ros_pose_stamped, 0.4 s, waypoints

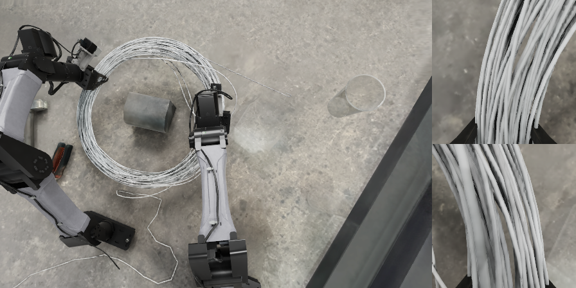R 503 1 68, 46 11 -88, 25 -97 1, 46. L 505 453 70, 44 -11 -89, -28 -96 -2, 45. Camera 340 -90 727, 11 9 -99, 35 -94 -4
right_pose: {position: {x: 0.5025, y: 0.0011, z: 0.0684}, orientation: {x: -0.962, y: -0.125, z: -0.243, w: 0.028}}
right_gripper: {position: 0.0458}
left_pose: {position: {x: 0.5049, y: 0.4533, z: 0.0704}, orientation: {x: 0.962, y: -0.141, z: 0.232, w: 0.025}}
left_gripper: {position: 0.0453}

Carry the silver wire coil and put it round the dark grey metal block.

right_pose: {position: {x: 0.5125, y: 0.0020, z: 0.0212}, orientation: {x: -0.962, y: -0.121, z: -0.244, w: 0.030}}
right_gripper: {position: 0.0031}
left_pose: {position: {x: 0.5143, y: 0.4534, z: 0.0227}, orientation: {x: 0.960, y: -0.135, z: 0.241, w: 0.042}}
left_gripper: {position: 0.0000}
